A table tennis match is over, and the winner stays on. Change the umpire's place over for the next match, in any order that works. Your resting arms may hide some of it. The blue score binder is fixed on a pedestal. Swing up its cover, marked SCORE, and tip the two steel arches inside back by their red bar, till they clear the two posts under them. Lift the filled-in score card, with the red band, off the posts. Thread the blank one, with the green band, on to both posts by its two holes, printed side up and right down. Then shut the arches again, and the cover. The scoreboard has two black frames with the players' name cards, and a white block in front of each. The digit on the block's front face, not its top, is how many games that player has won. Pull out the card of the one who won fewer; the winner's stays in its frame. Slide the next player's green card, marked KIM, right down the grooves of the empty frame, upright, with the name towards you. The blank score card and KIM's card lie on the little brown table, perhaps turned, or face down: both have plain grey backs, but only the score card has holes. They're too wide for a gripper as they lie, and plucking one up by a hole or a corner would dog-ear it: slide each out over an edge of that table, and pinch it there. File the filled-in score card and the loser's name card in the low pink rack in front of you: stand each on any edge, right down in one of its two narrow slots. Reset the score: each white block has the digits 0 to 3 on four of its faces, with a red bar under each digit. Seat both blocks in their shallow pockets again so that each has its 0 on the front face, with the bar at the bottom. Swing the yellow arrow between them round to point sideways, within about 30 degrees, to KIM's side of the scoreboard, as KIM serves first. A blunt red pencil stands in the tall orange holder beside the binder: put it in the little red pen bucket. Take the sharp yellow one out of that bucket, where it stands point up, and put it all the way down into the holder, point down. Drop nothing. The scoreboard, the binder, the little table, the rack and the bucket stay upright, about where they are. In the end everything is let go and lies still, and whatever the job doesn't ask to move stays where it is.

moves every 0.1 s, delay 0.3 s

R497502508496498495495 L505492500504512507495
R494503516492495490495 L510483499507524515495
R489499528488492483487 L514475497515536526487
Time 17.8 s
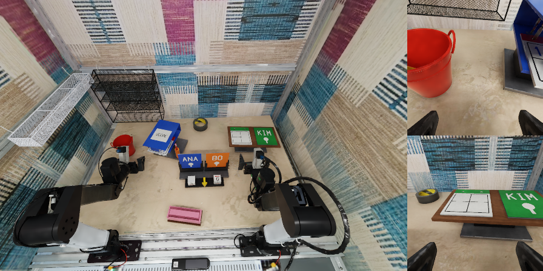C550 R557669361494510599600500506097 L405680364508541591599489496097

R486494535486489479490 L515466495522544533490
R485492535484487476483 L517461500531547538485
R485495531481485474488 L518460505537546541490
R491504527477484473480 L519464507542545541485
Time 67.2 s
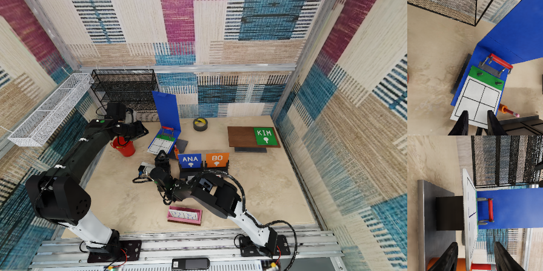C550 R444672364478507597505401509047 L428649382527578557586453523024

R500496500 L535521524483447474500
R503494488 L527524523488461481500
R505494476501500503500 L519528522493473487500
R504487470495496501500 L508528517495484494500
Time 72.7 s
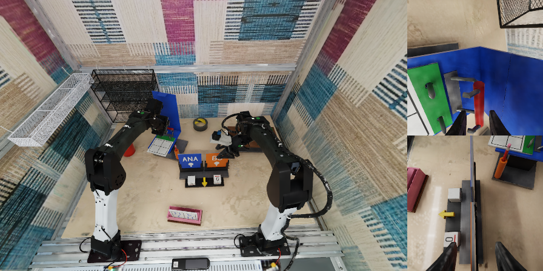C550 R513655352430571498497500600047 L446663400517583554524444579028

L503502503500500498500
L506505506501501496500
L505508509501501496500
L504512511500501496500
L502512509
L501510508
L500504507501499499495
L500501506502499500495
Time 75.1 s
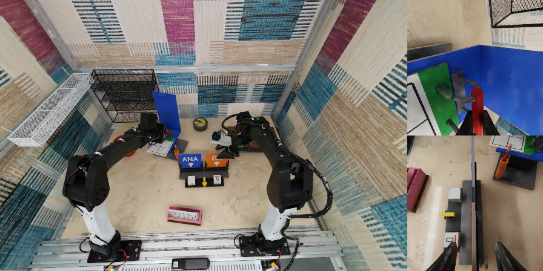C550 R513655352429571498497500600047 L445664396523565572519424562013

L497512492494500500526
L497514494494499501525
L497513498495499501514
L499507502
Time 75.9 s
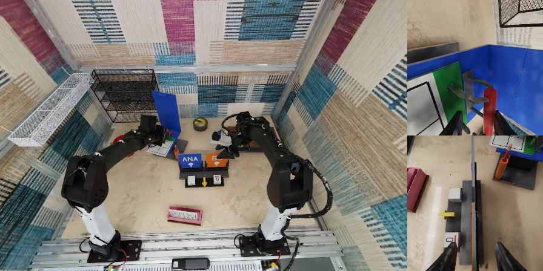C550 R513655352429571498497500600047 L444667395522568570520426565037

L499506503
L499506503
L499506502
L499506503
L499505502
L499505502
L499504502
L499504502
L499504502
L499504502
L499504502
L499503501
L499502500
L499500500
hold
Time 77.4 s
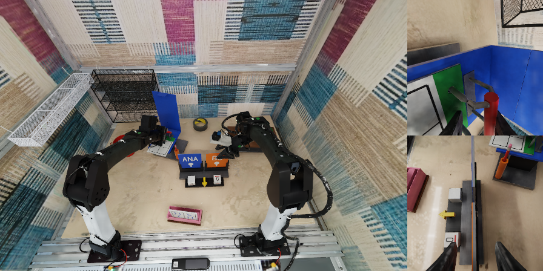C550 R513655352429571498497500600047 L444668395522568570520427565038

R500500500499500500460 L498497501498499501500
R500500500499500500460 L497494503496498502500
R500500500500500500471 L486480484496498503500
R499500500500500500493 L477466464497498504500
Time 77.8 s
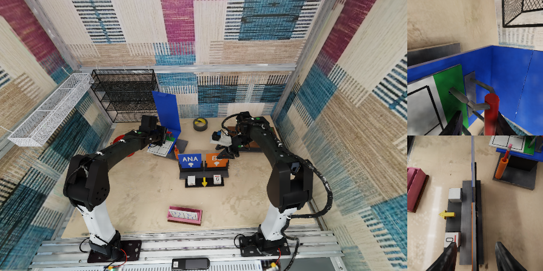C550 R513655352429571498497500600038 L444668395522569569520427566038

L454466453496493507495
L432472447493488510495
R500500502 L420485450491485512492
L419495455489485513495
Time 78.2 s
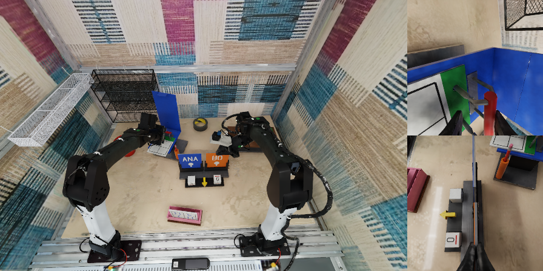C550 R513655351429571497497501600004 L442665392519572567521431569037

R500492501498500499496 L424498455489486513493
R500484500496500499496 L427495455490487513495
R500473500496500499497 L428490457492487512495
R500471499496500499496 L429486460493487512500
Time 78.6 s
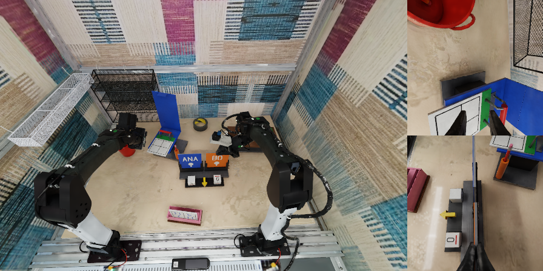C550 R513655351429571497497501600004 L417661379500579561515440578028

R500473501497500499497 L442499477496490509500
R500474502498500499497 L456514493497494507500
R495481486499503498497 L478521504499499503500
R490489468500506496497 L492523511500502501500
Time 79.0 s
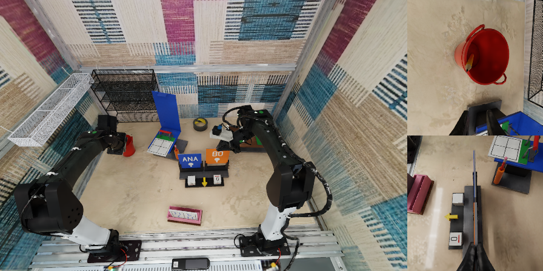C550 R513643351429570498497500600004 L391660367481585550506451587022

R475500448499508496497 L499514510
R462499444503511497497 L500502508504502500500
R452500448505512500497 L500490507506501500500
R448503457505514502497 L499485506507500501500
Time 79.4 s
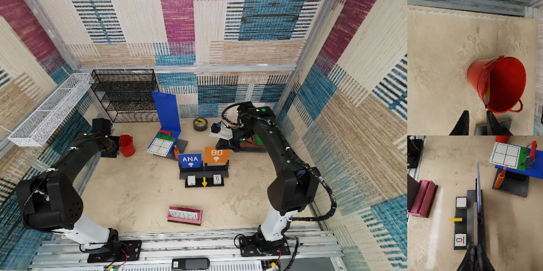C550 R510640342431572498498501600004 L385668367478587545506455589022

R446506464504516504497 L500486505506500501500
R444507467502518506497 L500486505506500501500
R447508468501517507497 L500487505506500501500
R450508470500517507497 L500487504506500501500
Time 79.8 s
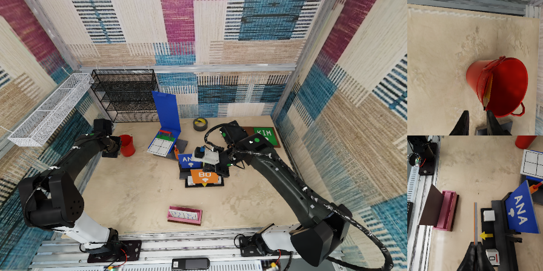C550 R494642317431573501500498600004 L385668368478586546506454589022

R464510484501515506497 L500487505506500501500
R475512494502513506497 L500487504506500500500
R486512505503511505497 L500487504505500500500
R491510507504508504497 L500487504505500500500
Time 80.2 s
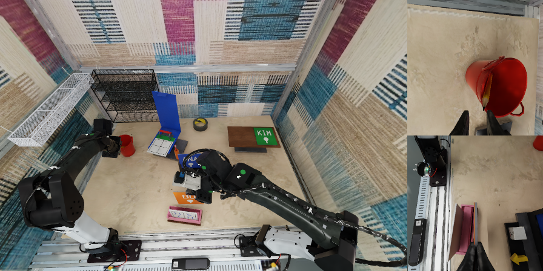C550 R479649298431572501503501600004 L385668368478586546506454589022

R491501508505505505497 L500487504505500500500
R491495509505504505497 L500487504505500500500
R492493509504504504497 L500487504505500501500
R493493507504503503497 L500487504505500500500
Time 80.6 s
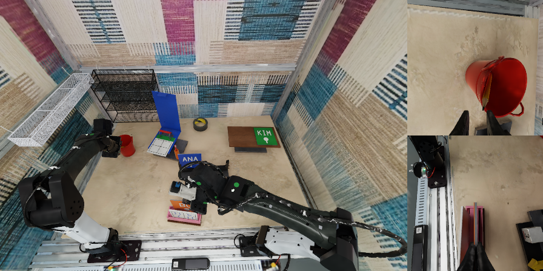C550 R478655297431572505510503599004 L385668368478586546506454589022

R493493507504502503496 L500488504505500500500
R493493508504502503497 L500488503505500500500
R494493508504503503497 L500488503505500500500
R494493508504502503497 L500488503505500500500
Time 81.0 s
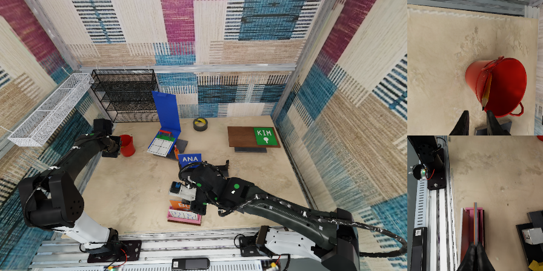C550 R478655297431572505510503599004 L385668368478586546506454589022

R493493508504502503497 L500488503505500500500
R494493508504502503496 L500488503505500500500
R494493508504502503497 L500489502504500500500
R494493508504502503496 L500489502504500500500
R493493508504502503497 L500489502504500500500
R493493508504502503497 L500489502504500500500
R494493508504502503497 L500489502504500500500
R494494507503502503496 L500489502504500500500
R495494507503502503496 L500489502504500500500
R495495507503502503496 L500491502504500500500
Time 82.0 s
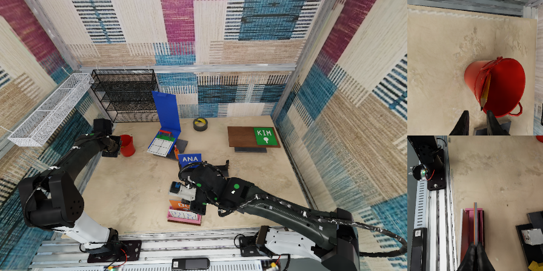C550 R478655297430572506511502599004 L385668369478586547506453588022

R495495507503502502496 L500495502
R495495506503502502496
R496496506503502502496 L501502500
R496496506503502502497 L501503500
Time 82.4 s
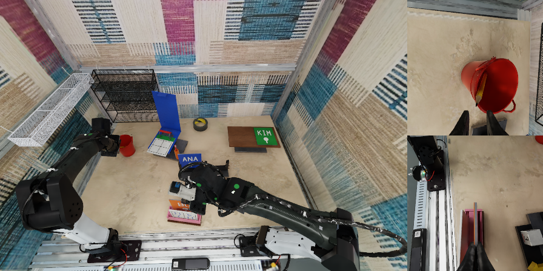C550 R477654297430571506511502599004 L385665369477584550506450587022

R496495506503502502497 L501503499
R496496506503502502496 L501503499
R496495506503502502496 L501503499
R496495506503502502496 L501503499
R496496506503502502496 L501503499
R496495506503502502496 L501503499
R496495506503502502496 L501503499
R495494506502501503496 L500503499
R494491506502501503496 L500503499
R494491506502501503497 L501503499
R493491505502500503496 L500503499
R494492505502500503496 L500503499
R493491505502500503496 L500503499
R493492504502500503497 L500503499
R493492505502500503496 L500503499
R493492505502500503496 L500503499
R493492505502500503496 L500503499
R493492505502500503496 L500503499
R494492505502501503497 L500503499
R494492505502501503497
R494492505502500503496
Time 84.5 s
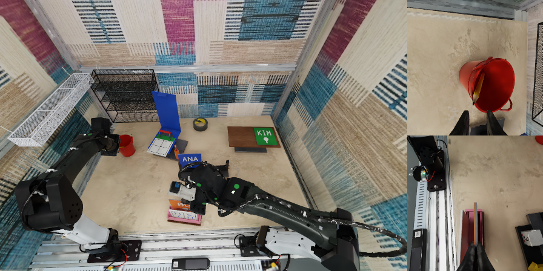C550 R477654297430571506510502599004 L385664369478583551506449586022

R494492505502500503496
R494492505502500503496
R494492505502501503497
R494492505502501502496
R495493505
R495494504
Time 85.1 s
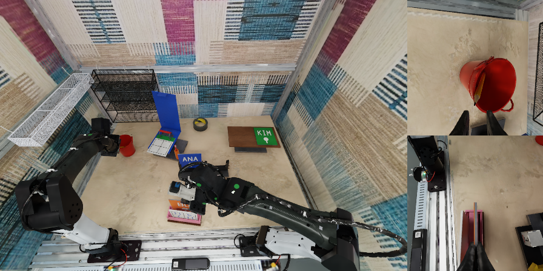C550 R477654297429571506510502599004 L385665369478583550506450586022

R496497504
R497498504
R497497504
R497498504
